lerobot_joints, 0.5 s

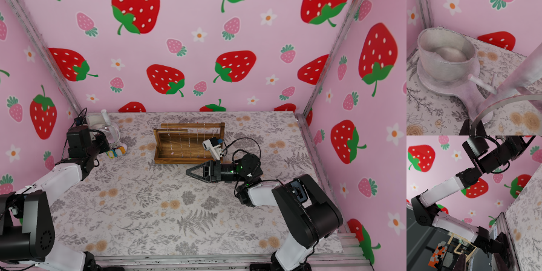R joints 25 95 34 76 -66 78, 259 -17 237, -2 99 10, 42 10 -90, 23. L joints 3 90 52 7 -5 -15, 456 344 167, 85 13 -51, 26 -95 19, 6. Camera -120 -48 883, 63 -2 -78, -2 -100 0
{"right_j1.pos": 24.8, "right_j2.pos": 95.5, "right_j3.pos": 34.1, "right_j4.pos": 76.0, "right_j5.pos": -65.8, "right_j6.pos": 78.0, "right_grip.pos": 24, "left_j1.pos": 2.9, "left_j2.pos": 89.7, "left_j3.pos": 52.5, "left_j4.pos": 6.6, "left_j5.pos": -4.9, "left_j6.pos": -15.4, "left_grip.pos": 6}

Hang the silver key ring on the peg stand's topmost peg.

{"right_j1.pos": 24.8, "right_j2.pos": 95.5, "right_j3.pos": 34.1, "right_j4.pos": 75.9, "right_j5.pos": -65.8, "right_j6.pos": 78.0, "right_grip.pos": 26, "left_j1.pos": 2.9, "left_j2.pos": 93.2, "left_j3.pos": 52.2, "left_j4.pos": 11.8, "left_j5.pos": -4.8, "left_j6.pos": -15.4, "left_grip.pos": 2}
